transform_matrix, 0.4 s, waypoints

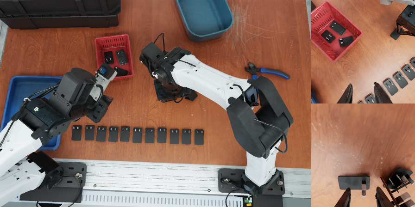R 267 -56 30, 2 -10 -100, 25 -96 10, 38. L 219 144 131, 46 -33 -82, -58 -82 0, 30. Camera 8 4 855, 26 -1 -96, 4 -100 2
right matrix: 0.969 0.246 0.022 0.267 0.247 -0.964 -0.096 -0.056 -0.002 0.098 -0.995 0.030; gripper: 0.038
left matrix: 0.673 -0.576 0.465 0.219 -0.474 -0.817 -0.327 0.144 0.568 0.000 -0.823 0.131; gripper: 0.030

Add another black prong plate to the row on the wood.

right matrix: 0.970 0.243 0.029 0.267 0.245 -0.965 -0.096 -0.058 0.004 0.100 -0.995 0.026; gripper: 0.031
left matrix: 0.673 -0.576 0.463 0.219 -0.475 -0.817 -0.327 0.144 0.567 0.000 -0.824 0.131; gripper: 0.031
